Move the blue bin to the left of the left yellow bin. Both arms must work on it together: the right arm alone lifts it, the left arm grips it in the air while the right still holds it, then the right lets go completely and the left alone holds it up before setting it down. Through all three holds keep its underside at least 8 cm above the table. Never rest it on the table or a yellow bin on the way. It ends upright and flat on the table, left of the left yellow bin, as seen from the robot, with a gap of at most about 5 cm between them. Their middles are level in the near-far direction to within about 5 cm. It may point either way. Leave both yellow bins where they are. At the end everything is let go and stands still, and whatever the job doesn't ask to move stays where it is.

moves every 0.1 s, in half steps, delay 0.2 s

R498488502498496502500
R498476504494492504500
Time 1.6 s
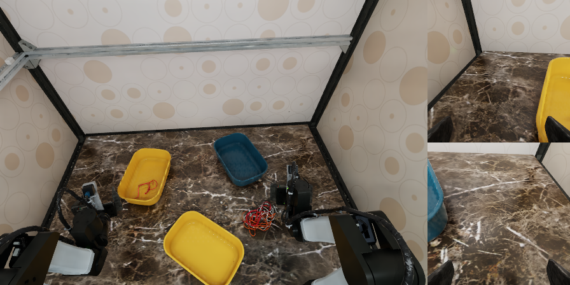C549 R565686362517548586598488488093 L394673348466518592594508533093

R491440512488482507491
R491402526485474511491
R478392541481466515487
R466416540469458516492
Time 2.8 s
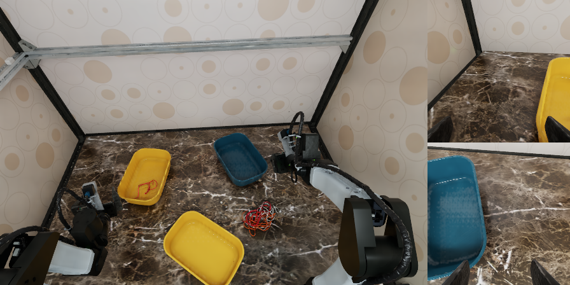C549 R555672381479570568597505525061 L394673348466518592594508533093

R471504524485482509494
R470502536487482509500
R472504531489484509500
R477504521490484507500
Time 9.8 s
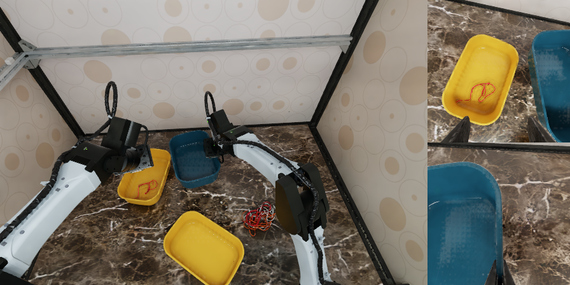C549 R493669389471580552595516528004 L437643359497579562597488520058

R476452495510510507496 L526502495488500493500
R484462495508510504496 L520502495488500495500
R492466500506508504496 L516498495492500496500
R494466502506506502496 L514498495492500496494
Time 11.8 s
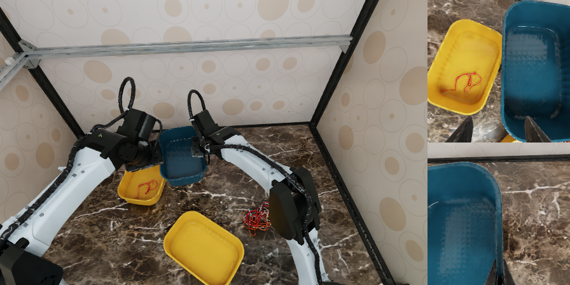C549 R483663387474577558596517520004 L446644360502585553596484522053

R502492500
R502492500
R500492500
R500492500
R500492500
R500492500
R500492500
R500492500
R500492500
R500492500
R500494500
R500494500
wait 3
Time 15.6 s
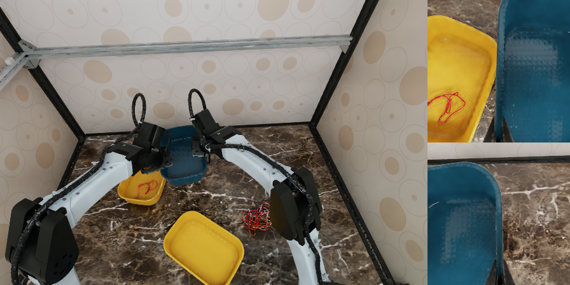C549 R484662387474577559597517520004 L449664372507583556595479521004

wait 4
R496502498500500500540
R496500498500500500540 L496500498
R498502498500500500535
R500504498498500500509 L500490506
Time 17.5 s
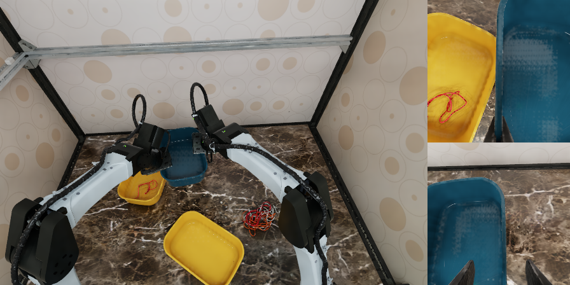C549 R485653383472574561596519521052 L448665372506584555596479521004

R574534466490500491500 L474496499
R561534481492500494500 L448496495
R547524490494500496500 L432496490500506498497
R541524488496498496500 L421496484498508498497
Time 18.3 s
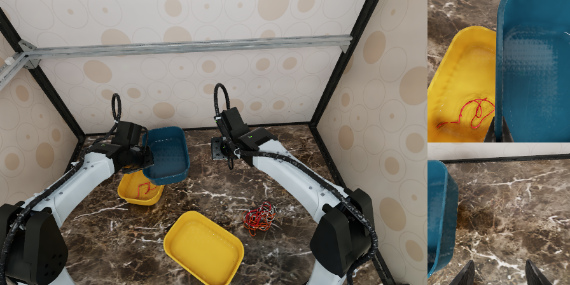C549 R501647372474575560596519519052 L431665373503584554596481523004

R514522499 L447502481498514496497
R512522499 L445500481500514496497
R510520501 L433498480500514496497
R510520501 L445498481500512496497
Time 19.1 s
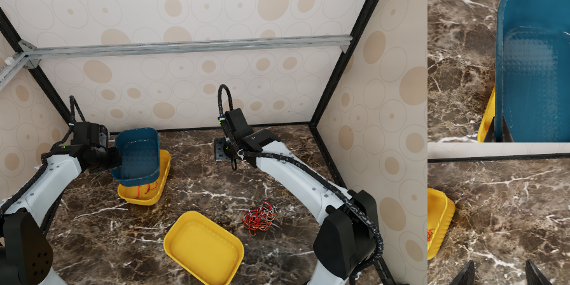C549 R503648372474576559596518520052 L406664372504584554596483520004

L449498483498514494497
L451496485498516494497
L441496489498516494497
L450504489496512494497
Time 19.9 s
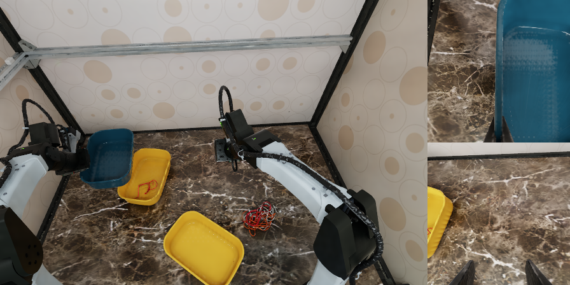C549 R503649372474576559596517520052 L382662369504584554597485517004

L455518488495514490497
L457524488495514490497
L444528489497516488497
L461528488497512488497
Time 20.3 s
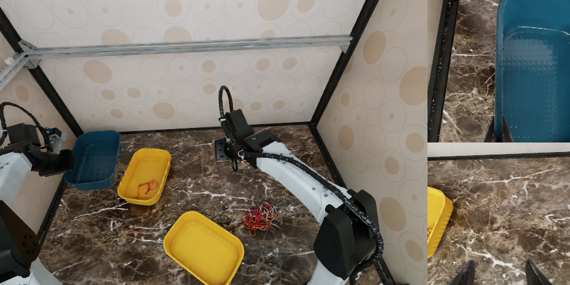C549 R503649372474576559596517520052 L370662368504584553598486515004

L477550489497512488497
L494570492497512488497
L502576496499512488497
L510590497497510486497
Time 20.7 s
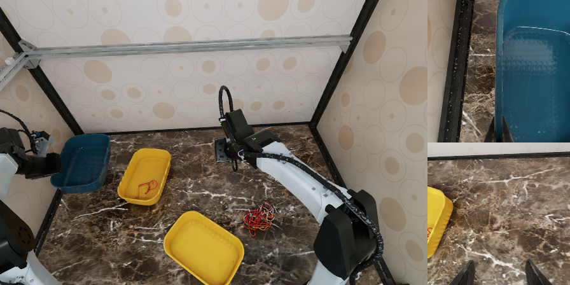C549 R503649372474576559596517520052 L359665367504585553598487514004

L510588495499508488497
L512578497501506488497
L514566499503506488497
L514554501503506488497
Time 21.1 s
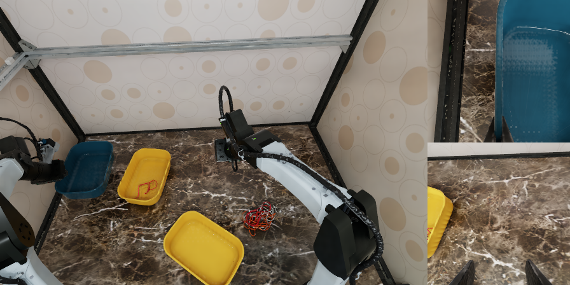C549 R503649372474576559596517520052 L359674367506586551598486512004

L516550499503506488497
L516546495501504488497
L518548493499504486497
L518548493499504486497
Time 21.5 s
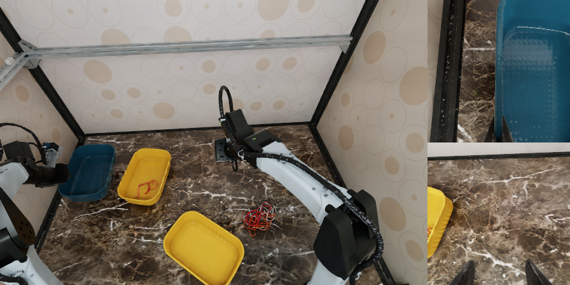C549 R503649372474576559596517520052 L358680368505585552599487511004

L518548491499504486497
L521550489497504486497
L521542489497504486497
L521536489499504486497
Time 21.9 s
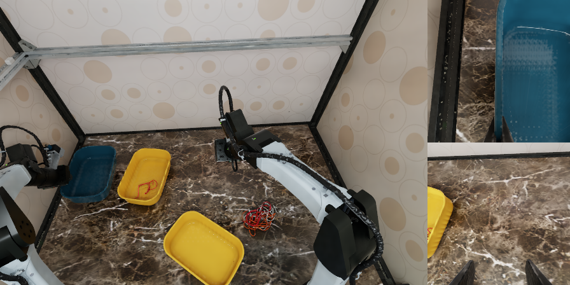C549 R503649372474576559596517520052 L358683368505585552599487511004

L521532489499504486497
L521530487497504486497
L521528489497504486497
L521528489497504486497
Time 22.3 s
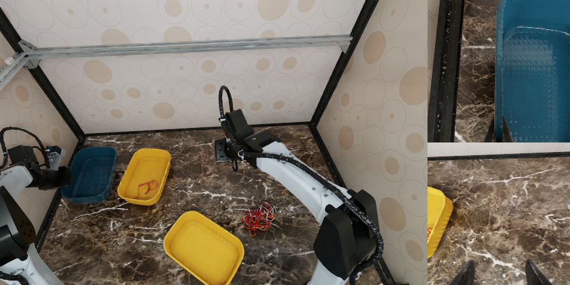C549 R503649372474576559596517520052 L358684368505585552599487511004

L519526489497504488497
L515520491499504490497
L508508494500502494497
hold
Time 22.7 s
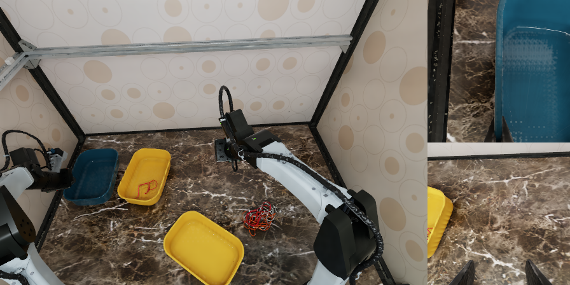C549 R503649372474576559596517520052 L360687367509585551598483510004

hold
hold
hold
hold
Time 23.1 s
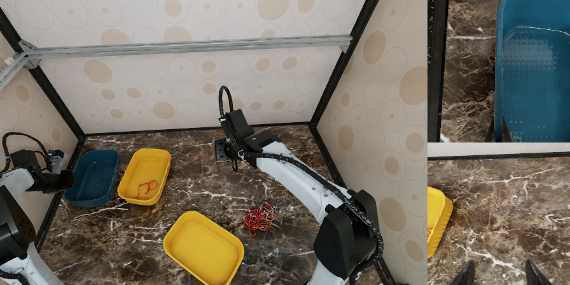C549 R503649372474576559596517520052 L361688366512585551598481509004

L498504500
L498510500
L500514500
L498518500
L498518502
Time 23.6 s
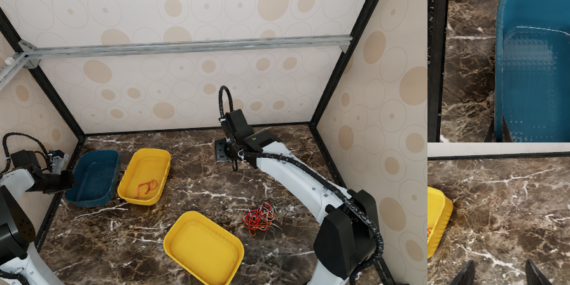C549 R503649372474576559596517520052 L361689366512585552598481509004

L498520502
L498522502
L498522500
L498522500
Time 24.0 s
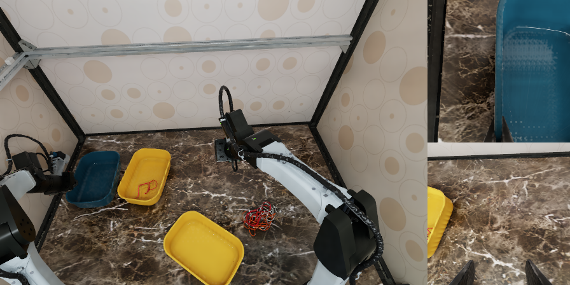C549 R503649372474576559596517520052 L361690366512585552598481509004

L498524500
L498524500
L498528498
L498534494494498502497
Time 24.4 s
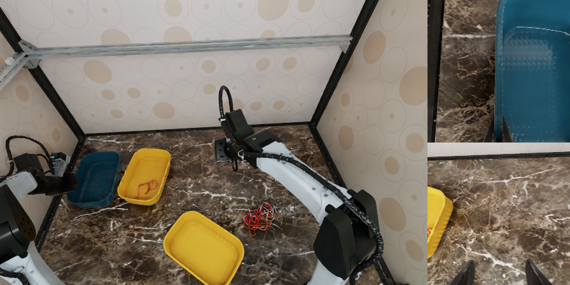C549 R503649372474576559596517520052 L361692367512584553598481508004

L498534492492498502497
L499538490492498502497
L500500500500500500497
hold
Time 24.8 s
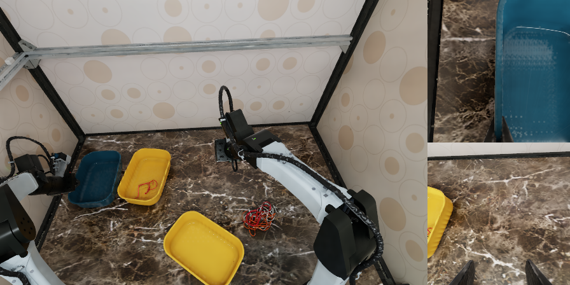C549 R503649372474576559596517520052 L361693368513583555598480508004

hold
hold
L500502500498500500540
L500502500500500500540
L500502500500500500536
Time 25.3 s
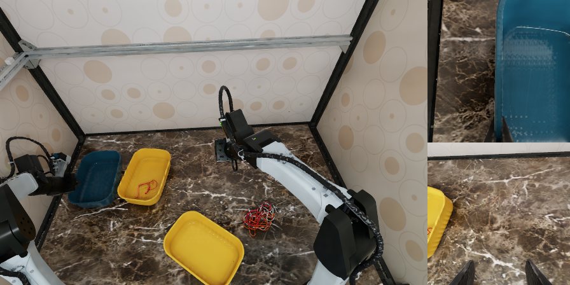C549 R503649372474576559596517520052 L361693368513582555598480507010

L500502500498500500511
L500502500498500500505
hold
hold
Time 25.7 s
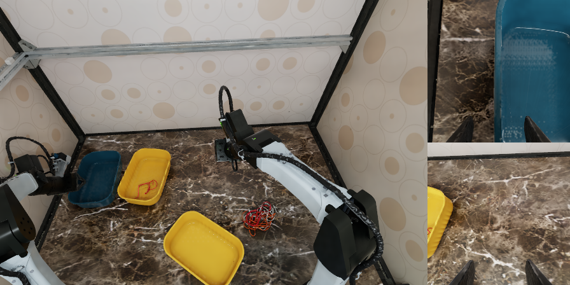C549 R503649372474576559596517520052 L361693368513582555598480507052

hold
L499482486
L497462472
L497424448
L494382428
L496370428506500504500
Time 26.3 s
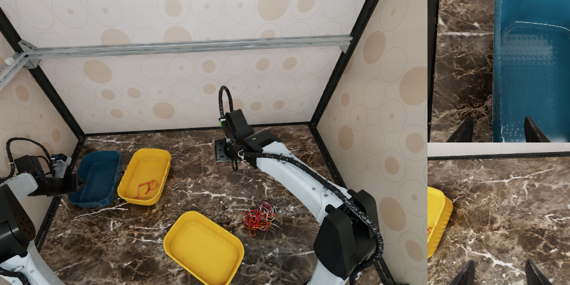C549 R503649372474576559596517520052 L361693367514583554597479507052

L503388434
L512440455
L514478471496504496500
L511490483
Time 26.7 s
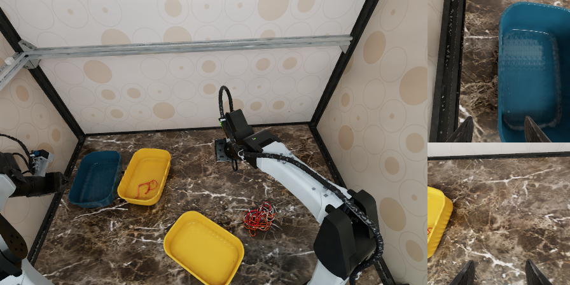C549 R503649372474576559596517520052 L358676358510582556598482509052

L507486488
L504484492
L502484494
L500484496
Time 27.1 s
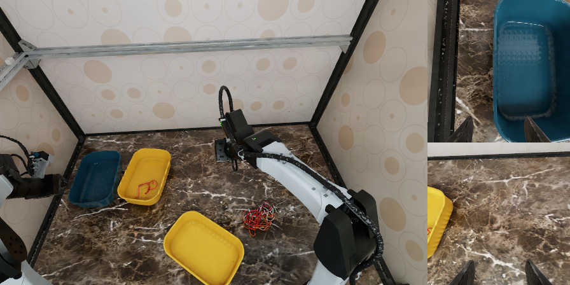C549 R503649372474576559596517520052 L360675355513583554598480507052

L500484498
L500486500
L502490500
hold
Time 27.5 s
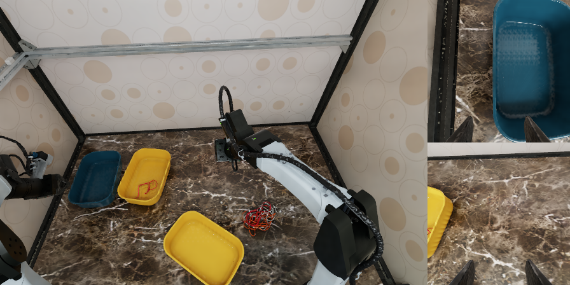C549 R503649372474576559596517520052 L360674354513583554598480507052

hold
hold
hold
hold
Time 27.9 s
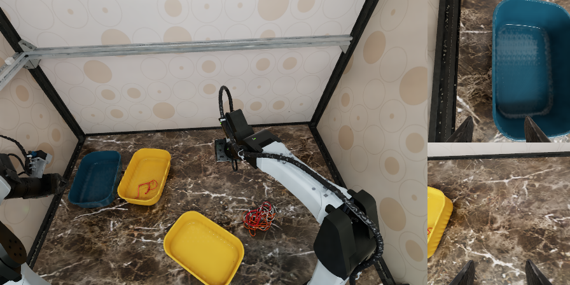C549 R503649372474576559596517520052 L360673354513583555598480507052

hold
hold
hold
hold
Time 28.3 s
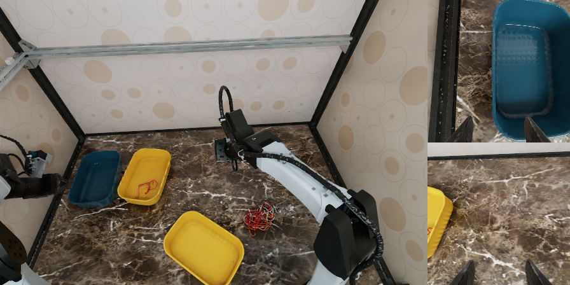C549 R503649372474576559596517520052 L360673354513583555598480507052

hold
hold
hold
hold
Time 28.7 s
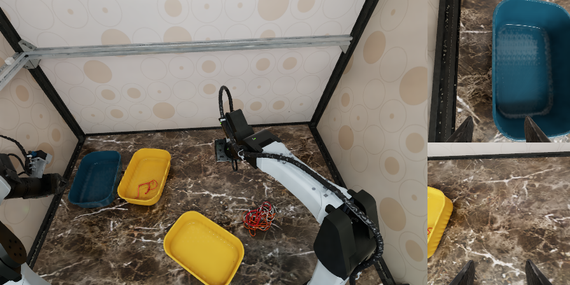C549 R503649372474576559596517520052 L360673354513583555598480507052

hold
hold
hold
hold
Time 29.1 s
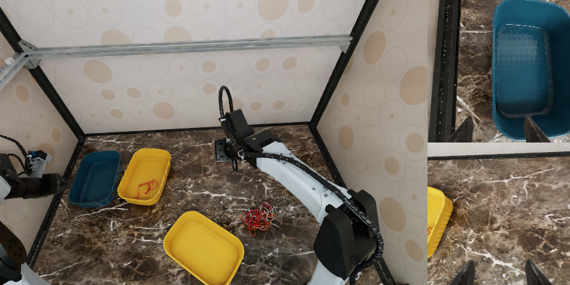C549 R503649372474576559596517520052 L360673354513583555598480507052

done
